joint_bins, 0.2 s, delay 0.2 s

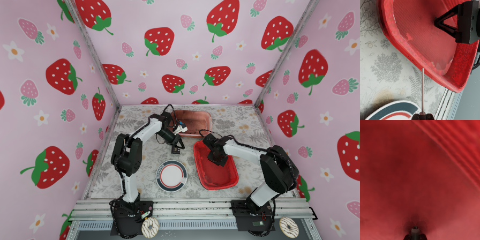R joints 37 94 57 -51 7 72, 236 -155 33, 10 -9 -99, -58 -82 1, 6. L joints -23 110 86 -65 49 17, 284 47 134, -29 -71 -64, -51 -45 73, 4. Camera -124 63 878, 63 0 -77, -1 -100 0

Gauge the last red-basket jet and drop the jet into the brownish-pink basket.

122 128 161 114 121 50 3 128 128 128 128 128 128 0
